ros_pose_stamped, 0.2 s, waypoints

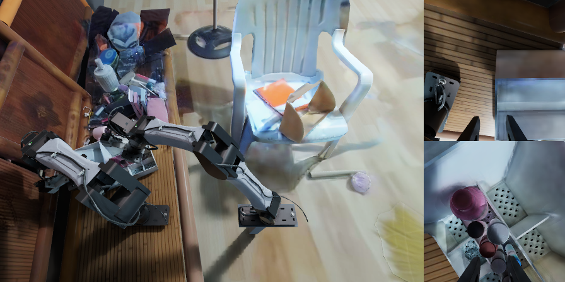R 209 280 90, 7 46 -89, 99 -15 0, 31. L 89 377 143, 3 0 -100, 90 43 3, 30. Camera -170 -28 856, 50 0 -87, 0 -100 0
right_pose: {position: {x: 0.2087, y: 0.2799, z: 0.0898}, orientation: {x: -0.737, y: -0.632, z: -0.181, w: 0.155}}
right_gripper: {position: 0.0314}
left_pose: {position: {x: 0.0890, y: 0.3768, z: 0.1426}, orientation: {x: 0.535, y: 0.844, z: 0.009, w: 0.013}}
left_gripper: {position: 0.0303}

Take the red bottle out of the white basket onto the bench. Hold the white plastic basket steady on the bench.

right_pose: {position: {x: 0.2066, y: 0.2846, z: 0.0830}, orientation: {x: -0.737, y: -0.633, z: -0.181, w: 0.154}}
right_gripper: {position: 0.0308}
left_pose: {position: {x: 0.0937, y: 0.3848, z: 0.1366}, orientation: {x: 0.543, y: 0.839, z: 0.030, w: 0.015}}
left_gripper: {position: 0.0301}
